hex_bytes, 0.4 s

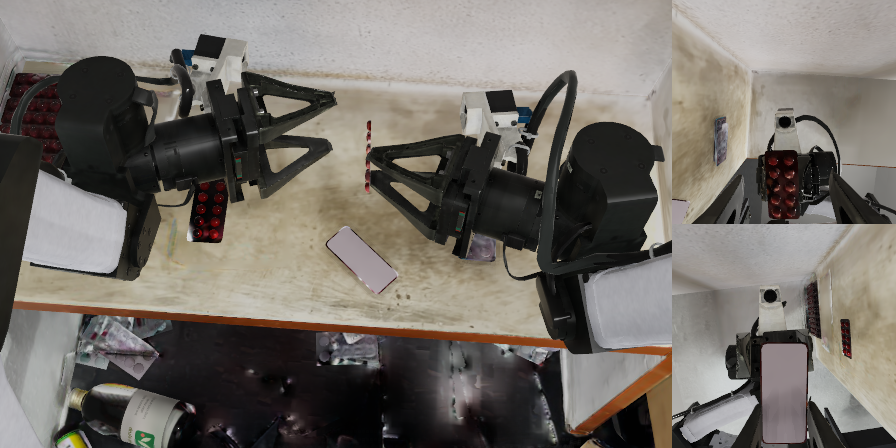R 38 571 322, -92 8 37, 3 99 -12, 30. L -19 569 365, 96 7 28, 5 -100 6, 60. Camera 700, 0 90 43, 100 1 0

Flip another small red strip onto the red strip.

8067F97F48068047EFFFF7B18058BC80E7F4801574
